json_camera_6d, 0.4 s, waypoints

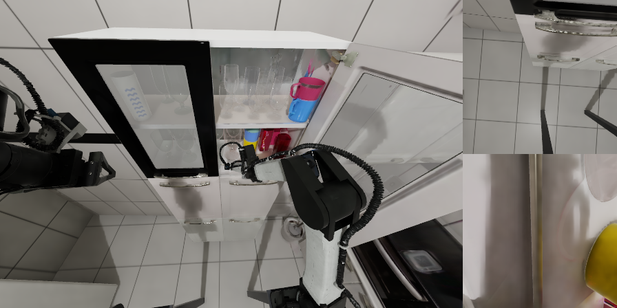R 86 65 724, 4 1 100, 4 -100 1, 15. L -330 50 321, -6 28 96, 99 -8 8, 94. Camera 582, 2 -70 -72
{"right": {"position": [0.086, 0.065, 0.724], "rotation": [-0.998, -0.044, 0.045, 0.044, -0.999, 0.005], "gripper": 0.015}, "left": {"position": [-0.330, 0.050, 0.321], "rotation": [-0.103, -0.957, 0.272, 0.993, -0.083, 0.082], "gripper": 0.094}}

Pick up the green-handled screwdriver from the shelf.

{"right": {"position": [0.087, 0.065, 0.738], "rotation": [-0.998, -0.045, 0.045, 0.045, -0.999, 0.003], "gripper": 0.016}, "left": {"position": [-0.330, 0.050, 0.321], "rotation": [-0.103, -0.957, 0.272, 0.993, -0.083, 0.082], "gripper": 0.094}}
